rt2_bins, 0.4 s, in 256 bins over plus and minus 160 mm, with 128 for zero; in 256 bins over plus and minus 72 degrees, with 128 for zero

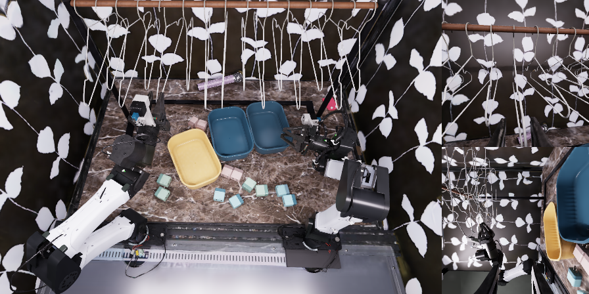R 311 -203 215, 33 94 1, -2 2 -100, 35. L 303 204 404, 95 -12 29, -12 -99 -1, 26. Camera -170 9 961, 49 1 -87, 3 -100 0

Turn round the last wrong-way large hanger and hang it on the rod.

0 128 128 128 128 128 128 159 128 128 128 128 128 128 184
